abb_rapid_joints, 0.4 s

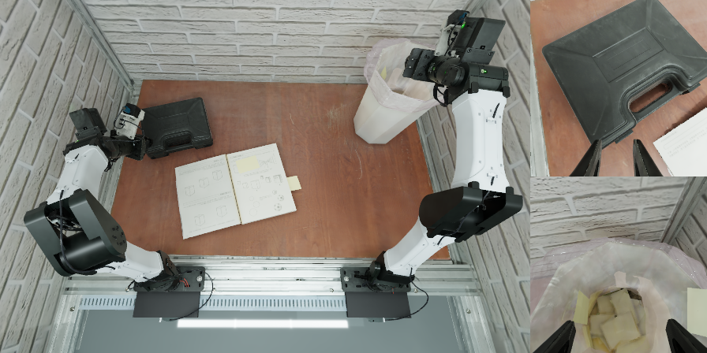R joints -9 109 120 -47 0 0, 526 -393 335, 79 -14 -59, -17 -98 0, 78. L joints 25 96 67 -31 26 36, 400 405 131, 60 -21 -77, -32 -95 1, 30. Camera -12 37 844, 38 -1 -92, 0 -100 2
T_ROB_R: MoveAbsJ [-8.8,109.2,119.8,-46.7,0.4,0.4], vmax, fine, tool0;
T_ROB_R: g_MoveTo 77.5;
T_ROB_L: MoveAbsJ [24.8,95.9,67.1,-30.7,25.6,35.6], vmax, fine, tool0;
T_ROB_L: g_MoveTo 30.2;

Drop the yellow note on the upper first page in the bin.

T_ROB_R: MoveAbsJ [-5.0,104.5,114.8,-49.7,-8.6,-11.4], vmax, fine, tool0;
T_ROB_R: g_MoveTo 77.9;
T_ROB_L: MoveAbsJ [23.6,94.1,64.9,-30.3,25.1,35.5], vmax, fine, tool0;
T_ROB_L: g_MoveTo 29.6;
